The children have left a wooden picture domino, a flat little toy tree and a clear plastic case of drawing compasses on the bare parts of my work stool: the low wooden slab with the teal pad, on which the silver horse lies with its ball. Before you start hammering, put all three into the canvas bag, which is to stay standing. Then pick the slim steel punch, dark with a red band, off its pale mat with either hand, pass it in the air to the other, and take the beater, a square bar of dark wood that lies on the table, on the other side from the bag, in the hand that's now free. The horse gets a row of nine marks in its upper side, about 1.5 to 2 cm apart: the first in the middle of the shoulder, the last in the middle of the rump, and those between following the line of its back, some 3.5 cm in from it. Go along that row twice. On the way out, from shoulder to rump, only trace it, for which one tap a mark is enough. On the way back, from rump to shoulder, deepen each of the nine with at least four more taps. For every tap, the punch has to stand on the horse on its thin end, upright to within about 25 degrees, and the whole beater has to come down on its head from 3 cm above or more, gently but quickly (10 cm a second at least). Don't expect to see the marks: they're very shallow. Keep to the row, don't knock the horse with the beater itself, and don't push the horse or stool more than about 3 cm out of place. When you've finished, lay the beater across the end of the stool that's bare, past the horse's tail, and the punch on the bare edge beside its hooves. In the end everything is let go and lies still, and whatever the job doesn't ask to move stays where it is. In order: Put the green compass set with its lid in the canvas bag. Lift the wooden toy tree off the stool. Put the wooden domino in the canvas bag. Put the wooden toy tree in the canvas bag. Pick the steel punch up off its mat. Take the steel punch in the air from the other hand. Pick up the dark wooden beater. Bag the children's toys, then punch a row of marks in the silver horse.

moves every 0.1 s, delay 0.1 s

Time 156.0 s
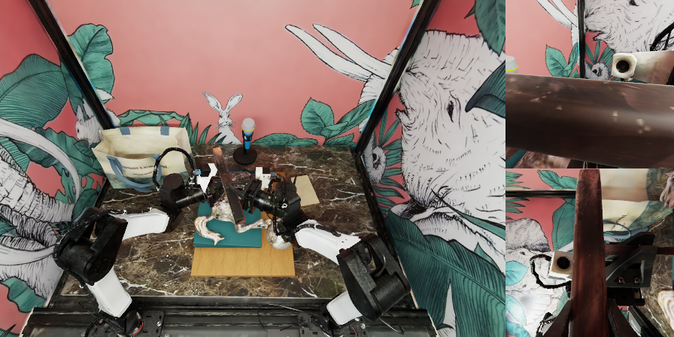C550 R479664363410500544500600499031 L482677377590505543543497410009

R503456497 L500503500
R503455496 L500503500
R503490496496501497490 L500503500
R503526497494501496490 L500503500
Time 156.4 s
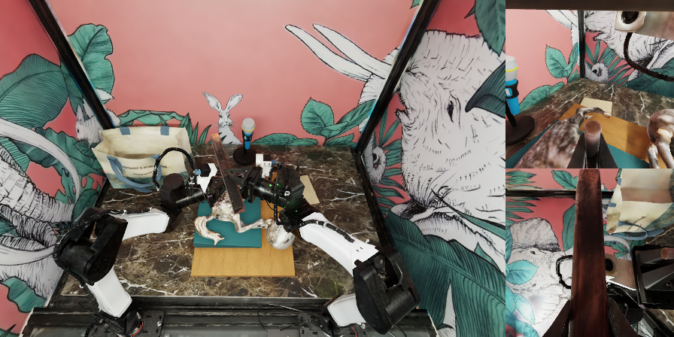C550 R479647363410497544498600502031 L482677377590505543543497410009

R503555498493501496490 L500503500
R502566499493501496490 L500503500
R501564500496501497490 L501503499
R501555500 L501503499
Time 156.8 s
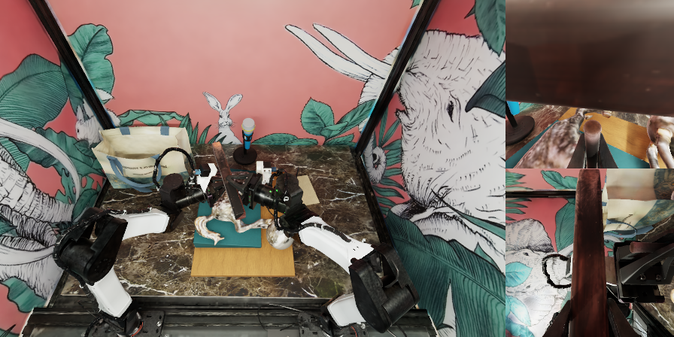C550 R479659363410502544501600497031 L482677377590505543543497410009

R502517498 L500503500
R503495498 L499503500
R503483498496501498490 L500503500
R503482498496501498490 L500503500
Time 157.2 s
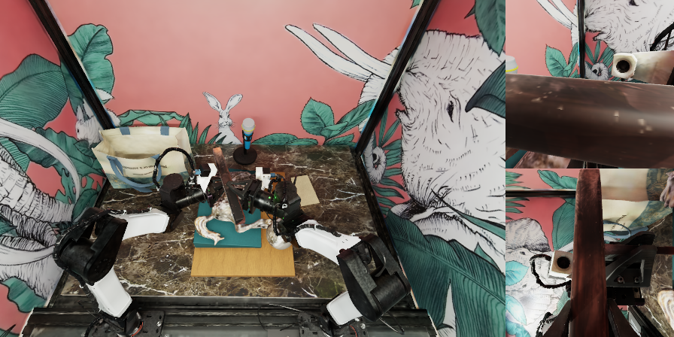C550 R479664363410500544500600499031 L482677377590505543543497410009

R503463498 L500488500500500500492
R503452497497501498490 L500473500502500499492
R503464497497501498490 L500474500
R504481496497501498490 L500475500503500499492
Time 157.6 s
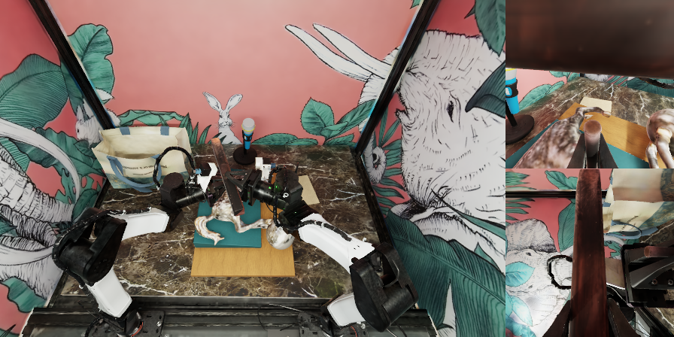C550 R479650364410499544499600500031 L483677377590507543543496410009

R504505497495501497490 L500475500505499498492
R502518499493501495490 L500474500506499497492
R501515499494501496490 L499474500506499497492
R501512499495501497490 L498474501507499497492
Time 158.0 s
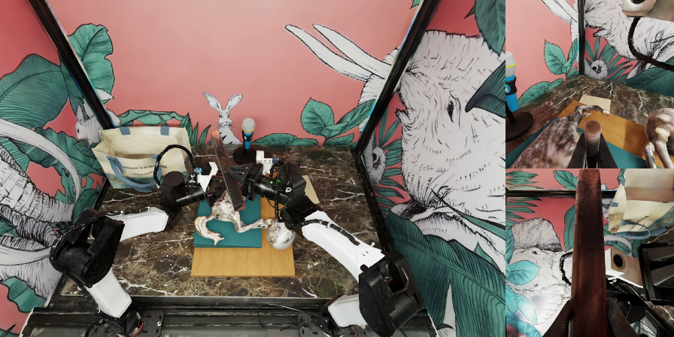C550 R479646363410499544499600500031 L483677377590509542543495410009

R502508500497501498490 L499475501507499497492
R502505500 L500476502507499497492
R502502499 L500476502508499497492
R502501499 L499477503508499496492
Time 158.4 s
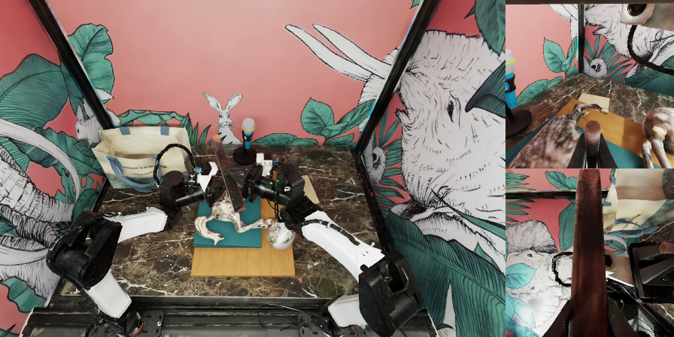C550 R479648363410503544501600496031 L482677377590511542543493410009

R502501499 L500477504508499496492
L500477503508499496492
L500478503508499496492
L499483502507499497492
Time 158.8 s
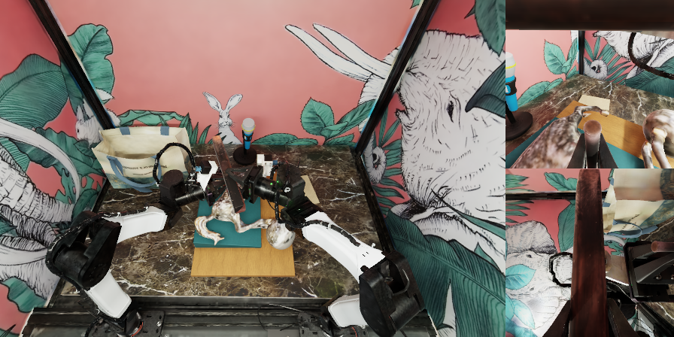C550 R480649363411503545501600496031 L482675377590509542543495410009

L499489502504499498492
L500496501
hold
hold
